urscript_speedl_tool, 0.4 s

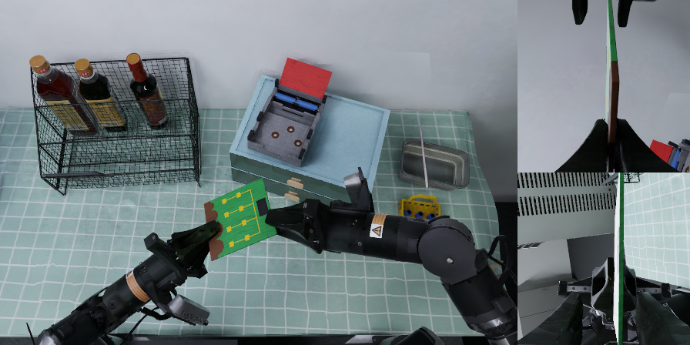R 38 546 178, -88 42 24, 40 91 -12, 29. L -65 602 180, 79 -30 53, 43 89 -14, 2. Camera 937, 1 90 43, 100 -1 0

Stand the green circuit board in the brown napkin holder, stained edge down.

speedl(in_tool([-0.001, 0.001, 0.030, 0.00, 0.00, 0.00]), a=5) # right
rq_move(178) # right
speedl(in_tool([0.000, 0.000, 0.000, 0.00, 0.00, 0.00]), a=5) # left
rq_move(255) # left
